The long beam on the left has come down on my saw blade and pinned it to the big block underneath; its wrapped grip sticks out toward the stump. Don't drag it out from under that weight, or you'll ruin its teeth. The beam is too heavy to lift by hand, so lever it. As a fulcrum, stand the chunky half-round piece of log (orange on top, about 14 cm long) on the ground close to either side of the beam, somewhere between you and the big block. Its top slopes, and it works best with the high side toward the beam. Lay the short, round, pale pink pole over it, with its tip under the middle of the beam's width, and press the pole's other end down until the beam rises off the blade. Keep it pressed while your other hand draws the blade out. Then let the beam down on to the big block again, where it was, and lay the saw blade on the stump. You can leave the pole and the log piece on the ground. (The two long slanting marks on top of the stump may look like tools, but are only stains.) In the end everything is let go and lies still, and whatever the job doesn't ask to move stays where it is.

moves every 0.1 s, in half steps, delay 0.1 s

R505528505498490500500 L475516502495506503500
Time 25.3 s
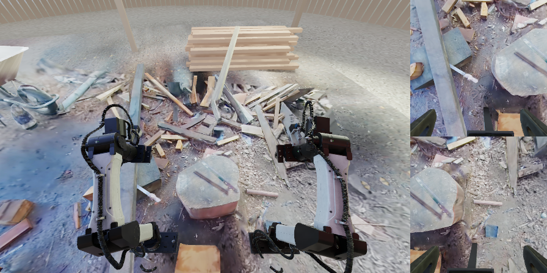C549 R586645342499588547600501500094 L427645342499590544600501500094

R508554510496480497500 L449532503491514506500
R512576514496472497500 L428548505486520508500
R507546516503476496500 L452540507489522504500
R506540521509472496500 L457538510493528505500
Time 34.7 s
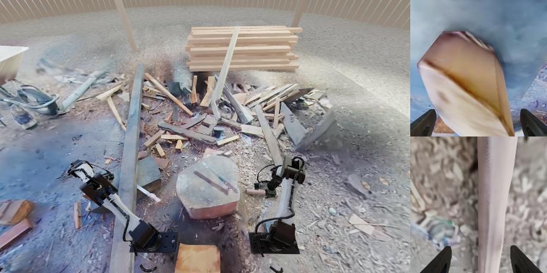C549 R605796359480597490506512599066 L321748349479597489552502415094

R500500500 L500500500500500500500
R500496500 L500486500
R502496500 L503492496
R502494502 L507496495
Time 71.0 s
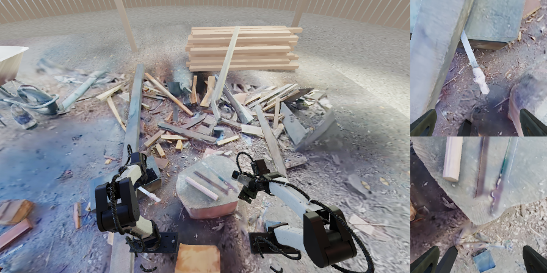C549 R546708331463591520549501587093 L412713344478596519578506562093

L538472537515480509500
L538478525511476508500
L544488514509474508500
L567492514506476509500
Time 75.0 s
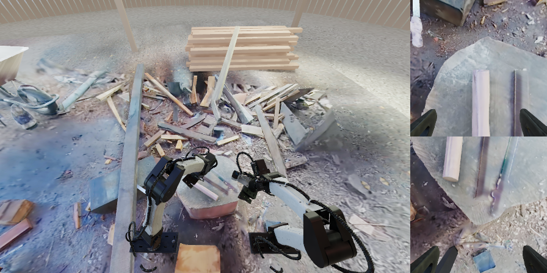C549 R546708332463591520549501587093 L475720355461589524557503582093

L495498505
L493498503
L493498503
L494498501
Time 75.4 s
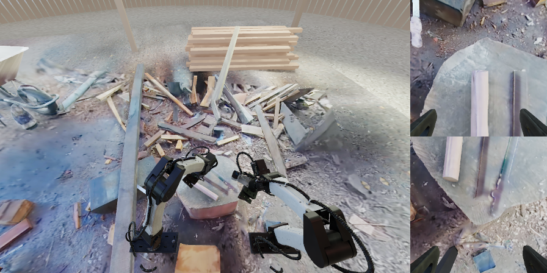C549 R546708332463591520549501587093 L475720356461589524556502583093

L494498501
L494498501
L494498501
L494498501
L494498501
L494498499
L494500497
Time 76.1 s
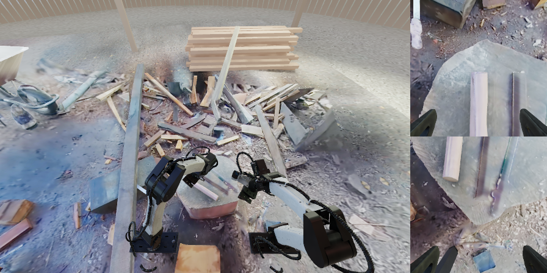C549 R546708331463591520549501587093 L475720356460588525556502583093

L494500497
L496500497
L497500495
L485526503498500502471
L473550511498502502471
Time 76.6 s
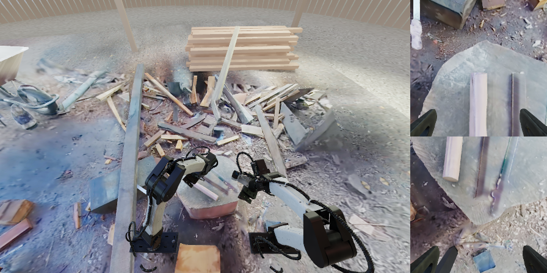C549 R546708331463591520549501587093 L475720356460588525556502583080

L467570516498502500484
L462574517
L470556517
L482544519
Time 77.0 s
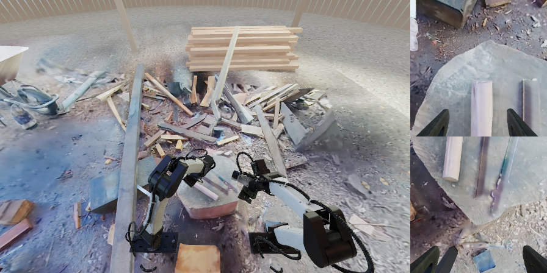C549 R546708331463591520549501587093 L471730358458588523556504583065

L487538516
L486536512
L481536505
L483532503
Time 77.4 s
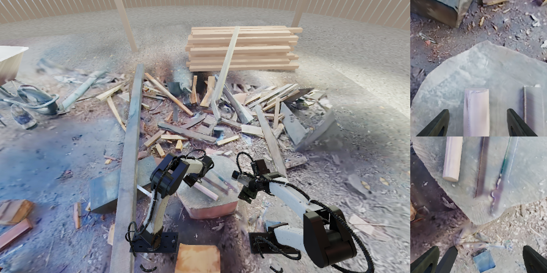C549 R546708331463591520549501587093 L471734360460588525556502583065

L484528501
L486528501
L484526499
L484526497
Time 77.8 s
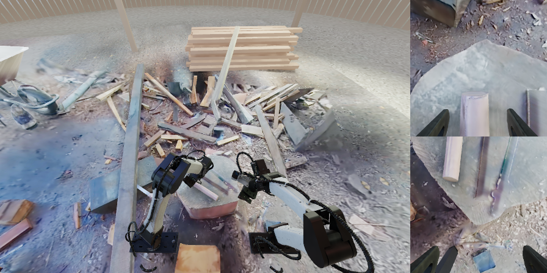C549 R546708331463591520549501587093 L471737361460588526557502582065

L485526495
L485520495
L485516495
L486512497
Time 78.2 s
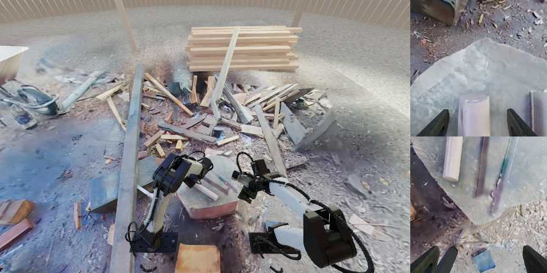C549 R546708331463591520549501587093 L470739361460588526557502582065

L486512497
L485512495
L485510495
L485510495
L485510495
L485510495
L485510495
L485510495
L489508496
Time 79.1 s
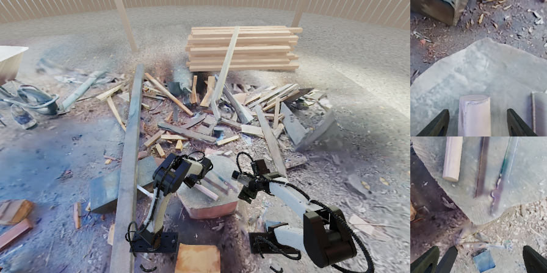C549 R546708331463591520549501587093 L469739360460588525557502582065

L494506499
hold
L500502500498500500460
L500502498498500500460
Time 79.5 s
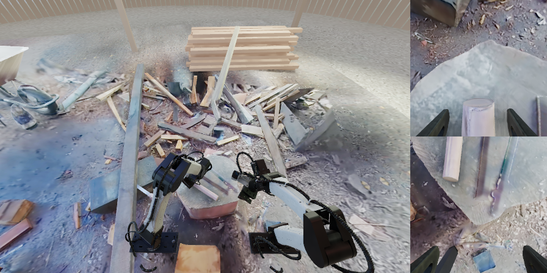C549 R546708331463591520549501587093 L469740360460588525557502582055

L500502498498500500460
L500502498498500500469
L500502498498500500470
L500502498498500500470
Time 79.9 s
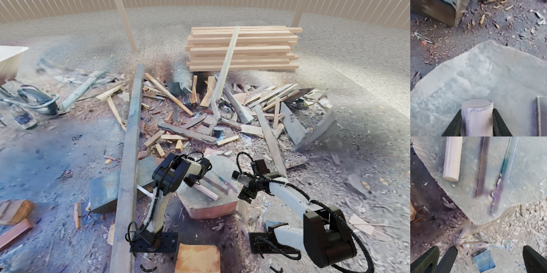C549 R546708331463591520549501587093 L469740360460588525557502582030

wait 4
R498500500 L491474496
R494500501 L483444495
R494500501 L481438494498498500490
R492500501 L463420493500494500490
R489500502 L452408493504492499490
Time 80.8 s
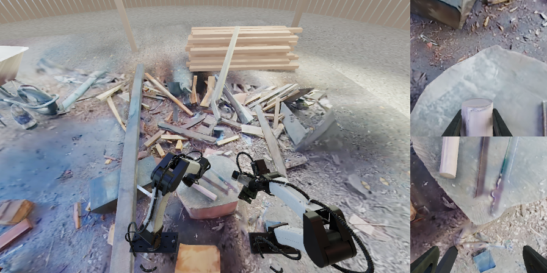C549 R546708331463591520549501587093 L466738360458588523556505583030

R487500502 L457418492504492499490
R487500504 L443430488504488499490
R489498506 L433442486504488501490
R489498506 L422446482502486502490
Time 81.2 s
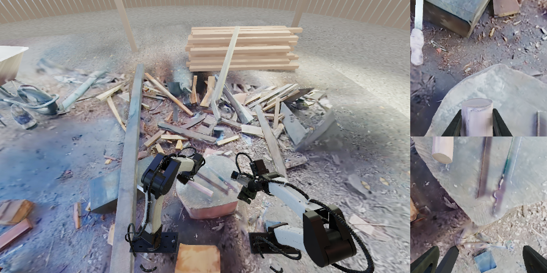C549 R545709331463591519549502587093 L457730359457588520550505586030

R482498507 L415444484504484501490
R476498508 L417446489508484501490
R474498509 L415448488508484501490
R481498513 L440454495508490501490
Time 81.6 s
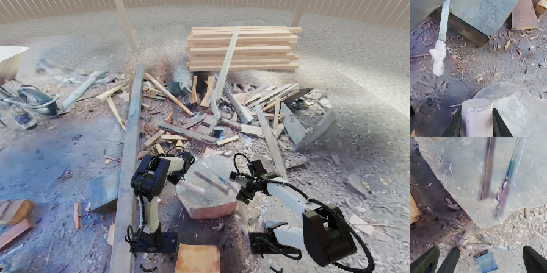C549 R542709330462591518548503588093 L444727356455588514541507591030

R473498515504504501500 L439456499509490504490
R461500515506504501500 L435454498511488504490
R448498517508504503500 L420452493511484504490
R458494521508506501500 L435452502513488505490
